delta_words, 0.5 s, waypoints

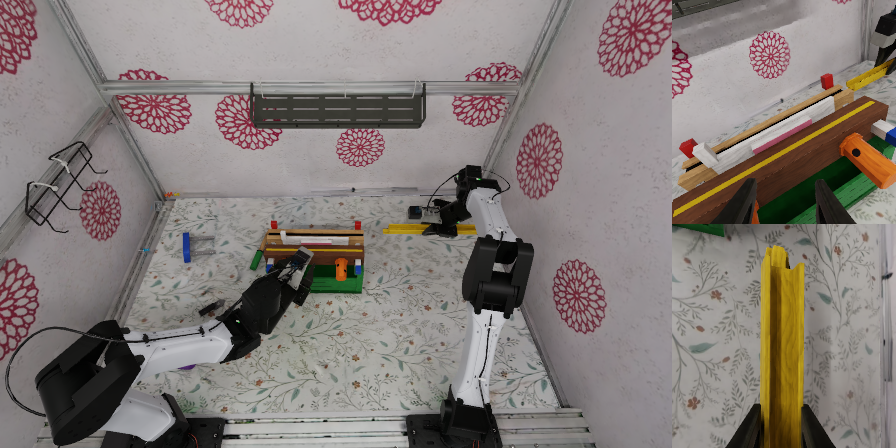R 256 767 621, -44 85 28, 0 -31 95, 29. L -84 688 449, 39 20 90, 86 28 -43, 44. Camera 881, -1 77 64, 100 1 0

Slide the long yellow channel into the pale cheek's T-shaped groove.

R left 42 up 71 near 69 tipaway 3 cw 1 tipright 2 close 29 L right 0 tipaway 0 open 1
